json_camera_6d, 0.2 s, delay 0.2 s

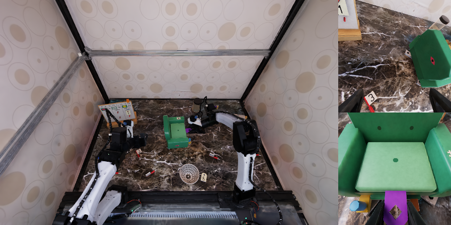R 139 117 956, -82 42 39, -8 -77 64, 30. L -172 136 806, 30 -19 93, 94 -13 -33, 95. Camera 884, 1 -64 -77
{"right": {"position": [0.139, 0.117, 0.956], "rotation": [-0.570, -0.488, -0.661, -0.085, -0.766, 0.638], "gripper": 0.030}, "left": {"position": [-0.172, 0.136, 0.806], "rotation": [-0.181, -0.974, -0.136, 0.936, -0.128, -0.328], "gripper": 0.095}}

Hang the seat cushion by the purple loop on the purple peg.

{"right": {"position": [0.144, 0.110, 0.943], "rotation": [-0.576, -0.496, -0.650, -0.084, -0.754, 0.651], "gripper": 0.000}, "left": {"position": [-0.172, 0.136, 0.806], "rotation": [-0.181, -0.974, -0.136, 0.936, -0.128, -0.329], "gripper": 0.095}}
